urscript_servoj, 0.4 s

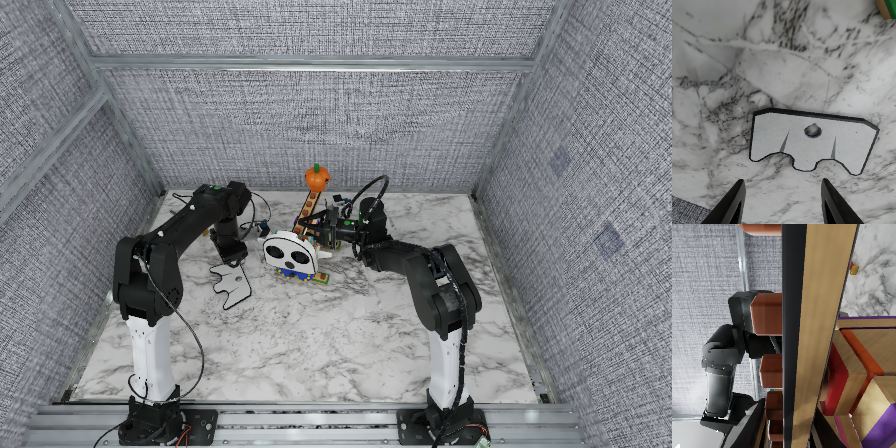R joints 22 116 69 46 -60 90, 419 18 206, 15 99 -1, -2 -1 -100, 27. L joints -13 122 105 -74 -8 43, 403 231 84, 2 15 -99, -84 -54 -10, 54. Camera -128 -60 869, 64 -1 -77, 0 -100 1
servoj([0.3769, 2.0235, 1.2102, 0.8069, -1.0432, 1.5688]) # right
rq_move(182) # right
servoj([-0.2335, 2.1223, 1.8283, -1.2839, -0.1479, 0.7540]) # left
rq_move(108) # left

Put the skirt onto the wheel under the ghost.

rq_move(255) # right
servoj([-0.2372, 2.1505, 1.7720, -1.3967, -0.2339, 0.7818]) # left
rq_move(107) # left
